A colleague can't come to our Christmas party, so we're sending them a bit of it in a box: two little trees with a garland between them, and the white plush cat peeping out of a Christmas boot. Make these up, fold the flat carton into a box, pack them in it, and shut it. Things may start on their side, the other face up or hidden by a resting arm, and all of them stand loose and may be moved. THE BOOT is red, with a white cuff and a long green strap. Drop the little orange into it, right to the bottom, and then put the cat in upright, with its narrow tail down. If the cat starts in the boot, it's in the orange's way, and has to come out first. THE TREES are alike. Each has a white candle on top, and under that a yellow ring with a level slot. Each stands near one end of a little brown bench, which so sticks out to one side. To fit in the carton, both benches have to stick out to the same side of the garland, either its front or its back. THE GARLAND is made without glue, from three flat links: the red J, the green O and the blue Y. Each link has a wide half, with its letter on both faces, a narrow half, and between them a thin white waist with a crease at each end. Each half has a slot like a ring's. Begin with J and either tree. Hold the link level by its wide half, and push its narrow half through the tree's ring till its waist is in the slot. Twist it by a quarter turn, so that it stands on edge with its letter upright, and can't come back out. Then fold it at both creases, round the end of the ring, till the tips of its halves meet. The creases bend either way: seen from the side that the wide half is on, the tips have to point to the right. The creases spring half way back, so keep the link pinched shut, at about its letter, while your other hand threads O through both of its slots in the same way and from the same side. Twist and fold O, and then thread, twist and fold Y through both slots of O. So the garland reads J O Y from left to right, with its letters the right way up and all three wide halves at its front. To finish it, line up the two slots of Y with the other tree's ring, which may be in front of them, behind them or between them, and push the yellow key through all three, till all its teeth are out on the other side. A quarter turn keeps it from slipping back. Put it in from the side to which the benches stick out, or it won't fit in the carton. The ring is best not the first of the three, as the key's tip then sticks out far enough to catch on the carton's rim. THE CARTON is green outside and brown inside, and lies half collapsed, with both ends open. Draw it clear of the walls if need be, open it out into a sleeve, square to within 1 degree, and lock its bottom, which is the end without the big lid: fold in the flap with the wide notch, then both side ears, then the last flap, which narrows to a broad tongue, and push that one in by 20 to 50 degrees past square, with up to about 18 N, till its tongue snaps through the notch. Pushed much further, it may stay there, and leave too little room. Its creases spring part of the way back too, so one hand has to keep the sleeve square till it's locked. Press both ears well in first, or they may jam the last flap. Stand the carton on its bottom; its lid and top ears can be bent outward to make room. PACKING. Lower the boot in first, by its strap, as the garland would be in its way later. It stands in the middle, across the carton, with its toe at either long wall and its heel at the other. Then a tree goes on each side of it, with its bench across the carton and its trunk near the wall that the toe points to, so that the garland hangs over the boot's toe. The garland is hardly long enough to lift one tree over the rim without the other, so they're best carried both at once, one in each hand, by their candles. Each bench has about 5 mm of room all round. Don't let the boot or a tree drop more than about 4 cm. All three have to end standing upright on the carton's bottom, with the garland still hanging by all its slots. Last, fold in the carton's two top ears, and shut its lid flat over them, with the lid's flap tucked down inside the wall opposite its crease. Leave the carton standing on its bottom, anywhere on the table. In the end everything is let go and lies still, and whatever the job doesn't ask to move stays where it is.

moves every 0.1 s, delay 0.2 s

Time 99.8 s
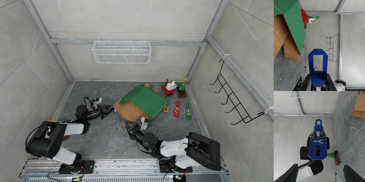C550 R489677328427501568502600500074 L468676355591500542500400500025

R480494510500494502493 L500497501
R482496507500495502493 L500497501
R484496507500495502500 L500497501
R486495506500496502500 L500497501
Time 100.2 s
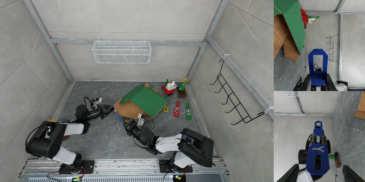C550 R484677332425501566502600500067 L468676355591500542500400500025

R487493506500497502494 L500497501
R487493506500497502494 L500497501
R486495507500498502500 L500498500
R488499506
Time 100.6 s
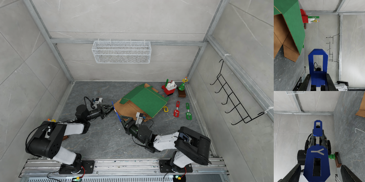C550 R482675334424500565501600500062 L468676355591500542500400500025

R490499504499498501479
R493497502500498502479
R494497502500498501489
R495502501
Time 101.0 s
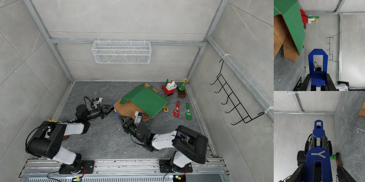C550 R480675335424499565500600501043 L468676355591500542500400500025

R495502501
R495502501
R495502501499498500477
R495503501499498500477
R495502501499499500478
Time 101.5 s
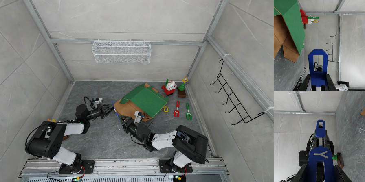C550 R480675335424499564500600501043 L468676355591500542500400500025

R495503501499499500478
R495503501498499500478
R495503501
R495503501
R495503501
R495503501
R496503501
R498503501
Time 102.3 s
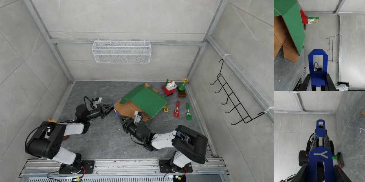C550 R480674335423499564499600501043 L468675355590500543500400499025

R499503501
R500503501
R501503501
R501503501
